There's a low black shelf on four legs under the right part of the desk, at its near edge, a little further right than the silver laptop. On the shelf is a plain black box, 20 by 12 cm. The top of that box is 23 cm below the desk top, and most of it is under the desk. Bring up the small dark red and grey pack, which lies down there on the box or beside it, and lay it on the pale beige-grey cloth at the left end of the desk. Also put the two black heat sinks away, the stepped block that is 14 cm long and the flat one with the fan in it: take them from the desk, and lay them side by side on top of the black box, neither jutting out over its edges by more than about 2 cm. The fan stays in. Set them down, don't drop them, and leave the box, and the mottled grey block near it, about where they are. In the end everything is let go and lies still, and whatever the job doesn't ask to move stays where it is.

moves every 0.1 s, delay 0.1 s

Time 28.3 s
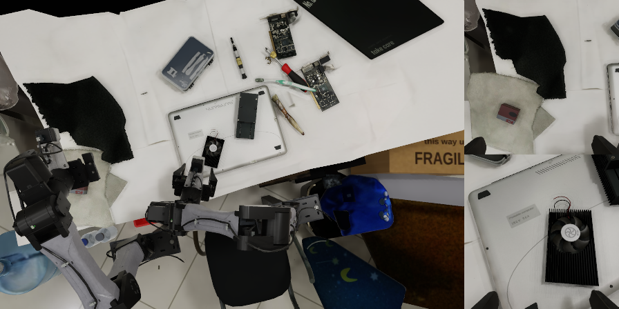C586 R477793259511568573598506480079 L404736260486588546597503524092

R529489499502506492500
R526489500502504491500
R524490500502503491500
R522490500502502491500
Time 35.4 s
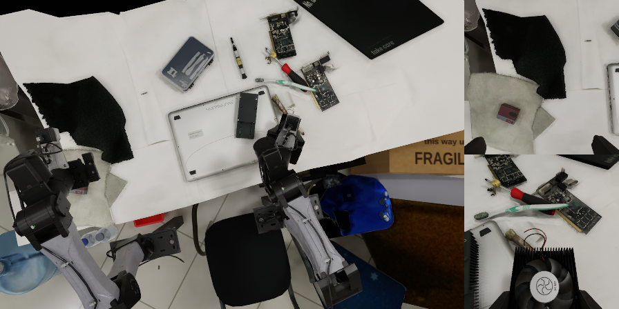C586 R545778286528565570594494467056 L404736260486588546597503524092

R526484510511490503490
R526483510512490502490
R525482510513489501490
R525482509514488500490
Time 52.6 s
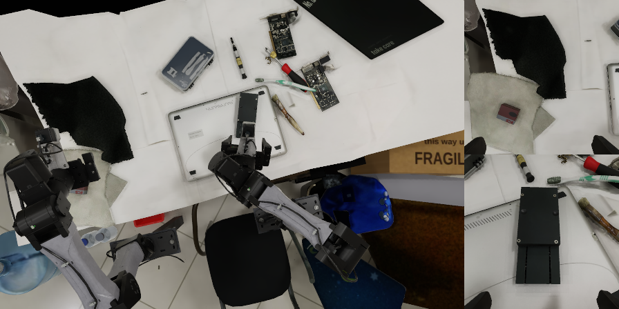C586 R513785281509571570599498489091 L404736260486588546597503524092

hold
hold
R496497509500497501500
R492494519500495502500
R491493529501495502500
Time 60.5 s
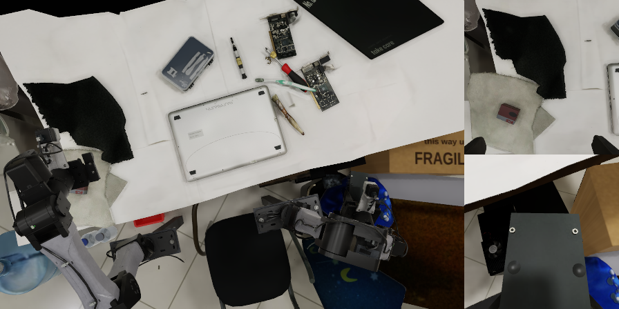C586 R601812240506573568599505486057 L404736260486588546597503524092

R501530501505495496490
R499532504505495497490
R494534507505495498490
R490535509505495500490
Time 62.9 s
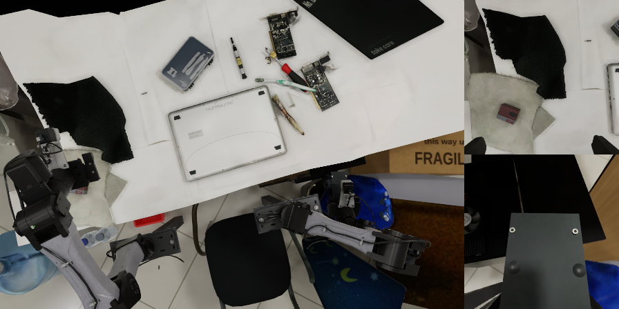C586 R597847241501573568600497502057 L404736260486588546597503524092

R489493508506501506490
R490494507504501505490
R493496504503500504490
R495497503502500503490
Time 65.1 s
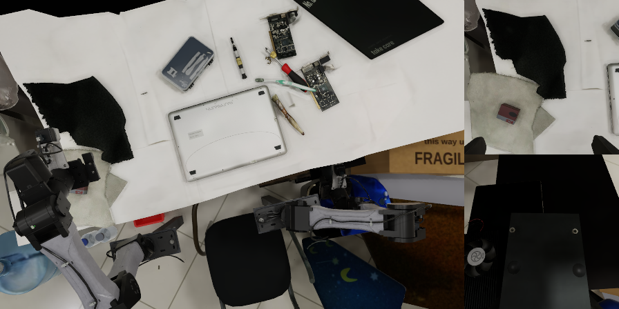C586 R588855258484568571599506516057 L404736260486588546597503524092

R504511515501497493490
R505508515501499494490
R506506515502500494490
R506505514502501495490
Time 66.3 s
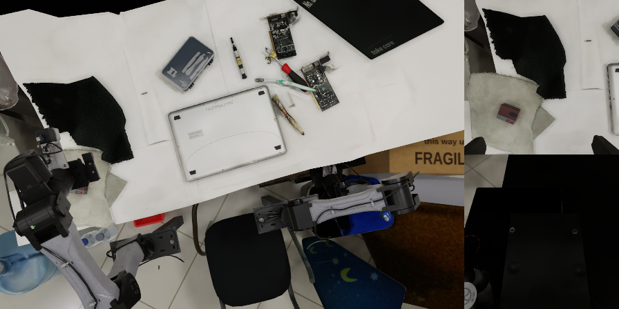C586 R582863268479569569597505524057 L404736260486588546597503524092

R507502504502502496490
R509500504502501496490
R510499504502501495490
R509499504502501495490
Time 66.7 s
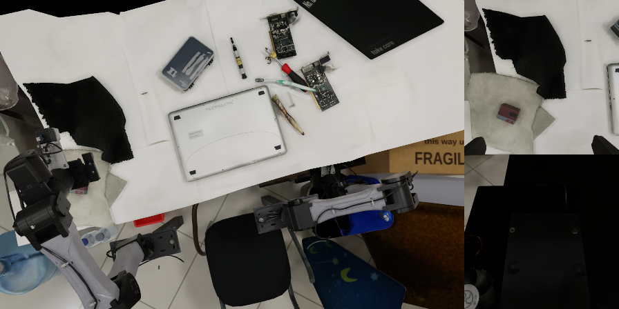C586 R581864268479569570597506524057 L404736260486588546597503524092

R509499504502501496490
R509499504502501496490
R508499504501501496490
R507499503501501496490
R505499502
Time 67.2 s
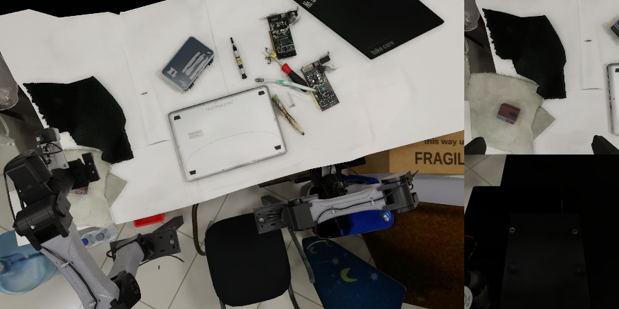C586 R583864269481569570597503524057 L404736260486588546597503524092

R502499500
hold
R498499499
R498499499
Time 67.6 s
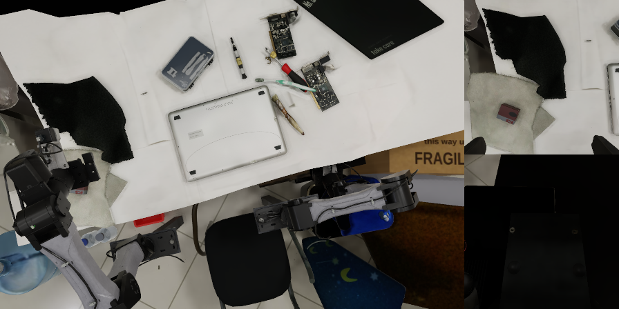C586 R584864270483569571597500523057 L404736260486588546597503524092

R498499499
hold
hold
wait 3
R500500500500500501518
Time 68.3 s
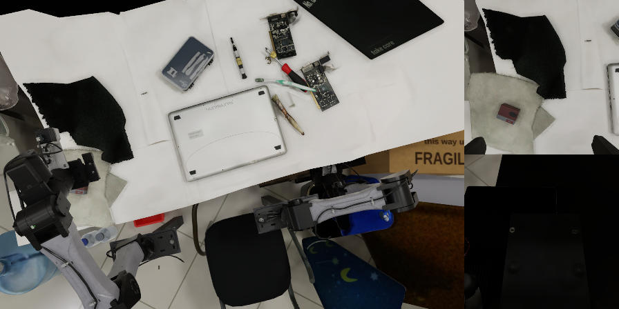C586 R584863269483569571597501523057 L404736260486588546597503524092

R500500500500500501518
R500500500500500500513
hold
hold
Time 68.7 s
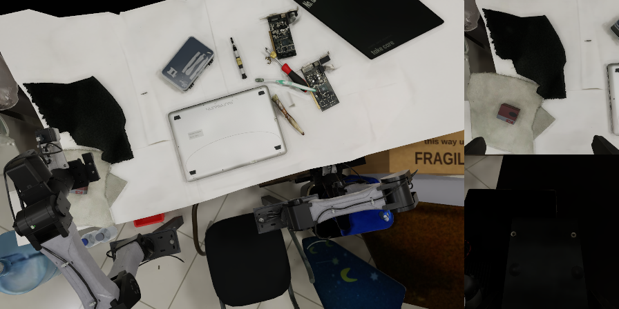C586 R583863270482568571597501523073 L404736260486588546597503524092

hold
R499498498
R498494497499499501500
R499492495
R501489494
R505489492499499498511
R505490489499499498511
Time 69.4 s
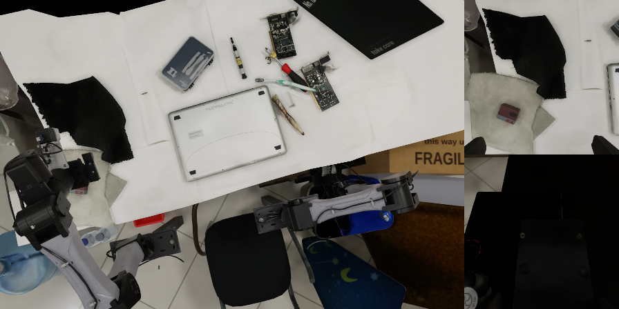C586 R582861269480568571597504523075 L404736260486588546597503524092

R504491486499499499514
R504492483499498499508
R504490481
R505489479499499498500
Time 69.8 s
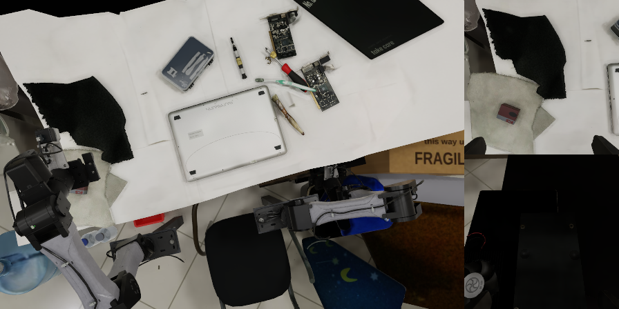C586 R583859265481567572597504522091 L404736260486588546597503524092

R509488476498501498500
R510487474497502498500
R511486471496504499500
R510486470495505500500
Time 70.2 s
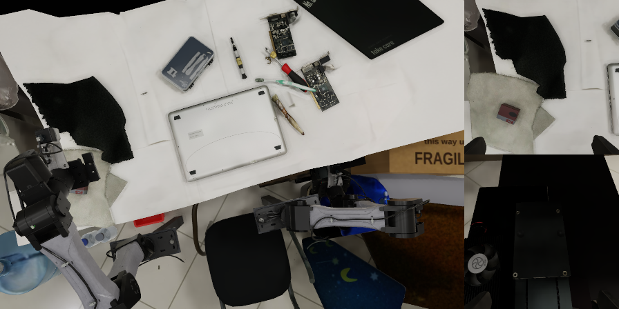C586 R587855259486567573599502517091 L404736260486588546597503524092

R504490477496503500500
R501492480496502501500
R499493482496502502500
R501493481496503502500
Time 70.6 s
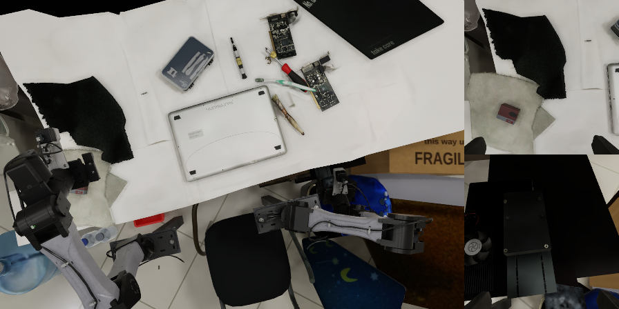C586 R591851252492568573600501509091 L404736260486588546597503524092

R502493483496503501500
R501494486496501501500
R501495488496501501500
R501496489497501501500
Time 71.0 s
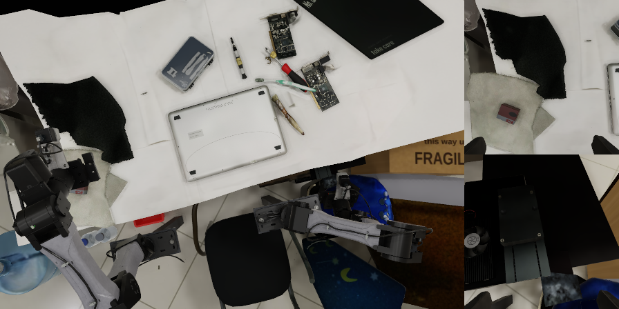C586 R593850249496568573600501504091 L404736260486588546597503524092

R502496488497501501500
R502496488497501500500
R503497489496501500500
R503498491496500500500
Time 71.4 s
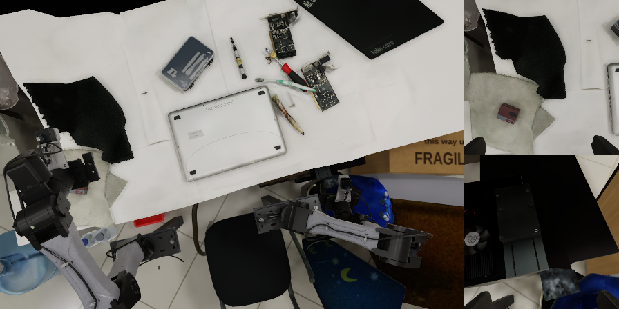C586 R594848246498568573600502500091 L404736260486588546597503524092

R500499494497499500500
R499499494497499501500
R499499494497499501500
R499499494497499501500
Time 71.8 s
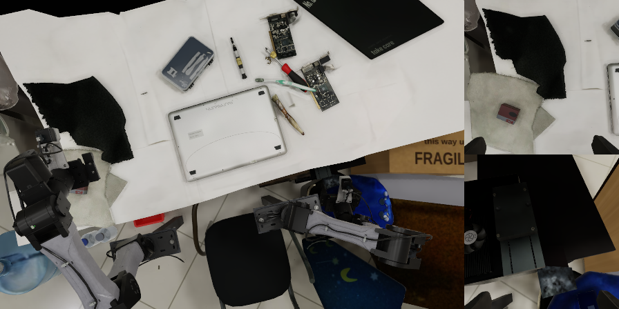C586 R595848246499569573600501500091 L404736260486588546597503524092

R500500495497498500500
R500500497
hold
hold
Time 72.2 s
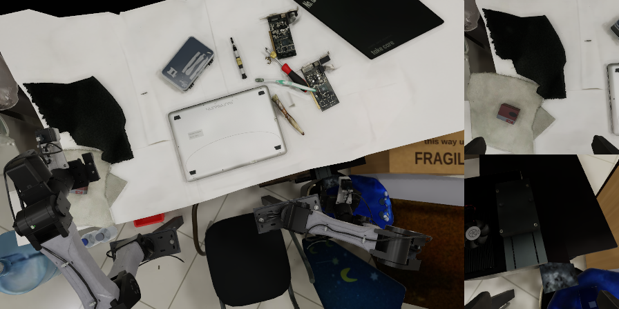C586 R594848245498570571600502501091 L404736260486588546597503524092

hold
hold
hold
hold
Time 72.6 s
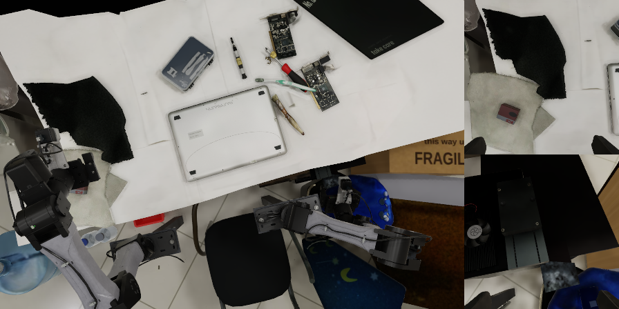C586 R594848244497571571600502502091 L404736260486588546597503524092

hold
hold
hold
hold
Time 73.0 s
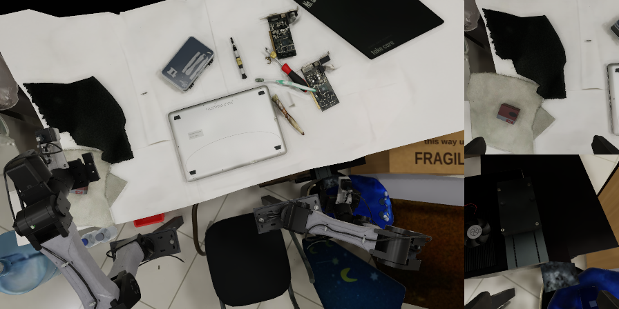C586 R594848244497571571600502502091 L404736260486588546597503524092

hold
hold
hold
hold
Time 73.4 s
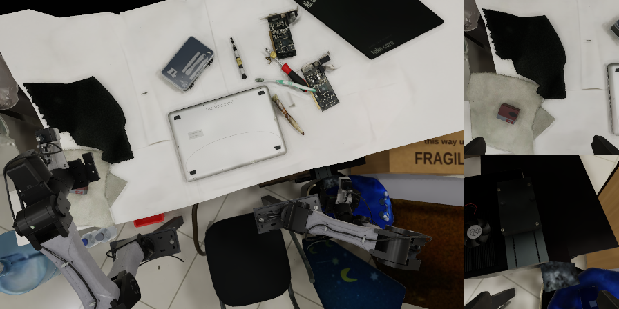C586 R594848244497571571600502502091 L404736260486588546597503524092

hold
hold
hold
hold
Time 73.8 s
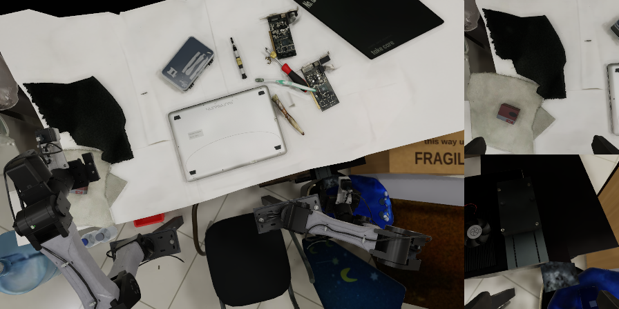C586 R594848244497571571600502502091 L404736260486588546597503524092

done
